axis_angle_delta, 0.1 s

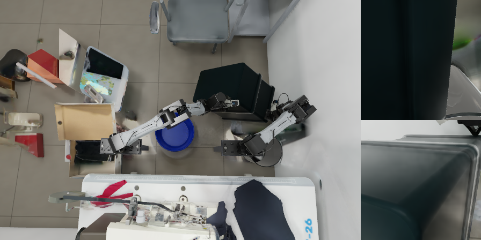R -290 299 555, -27 80 -54, 94 10 -32, 41. L -227 625 353, 1 2 -100, 27 96 2, 0. Camera 18 -6 1705, -16 0 -99, -2 100 0

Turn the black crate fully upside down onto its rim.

right position: -0.5 -0.5 -0.3; rotation: -0.35 -0.36 0.86 0.8; gripper: 4.1
left position: 0.1 -1.4 -0.5; rotation: -0.97 -0.01 0.24 2.1
